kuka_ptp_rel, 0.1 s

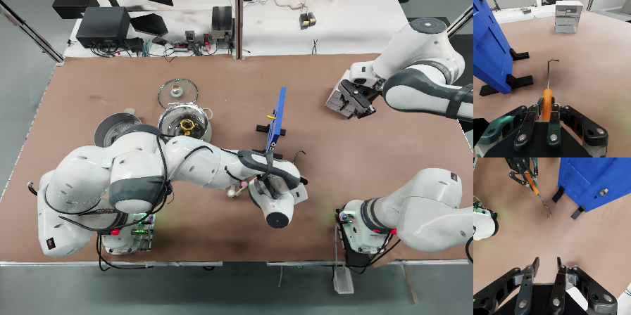R joints 55 -33 -37 -146 -22 118 -86, 383 -418 281, 0 0 -100, 86 51 0, 40. L joints -69 49 -19 -92 85 136 -119, 174 -215 53, 59 -34 -73, -48 -88 2, 20. Camera -51 22 935, 35 1 -94, 0 -100 -1

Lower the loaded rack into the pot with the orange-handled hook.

L: PTP_REL {A1 0.86, A2 -2.47, A3 -1.28, A4 -1.21, A5 -2.95, A6 -0.59, A7 2.19}
L: GRIP(0.3)
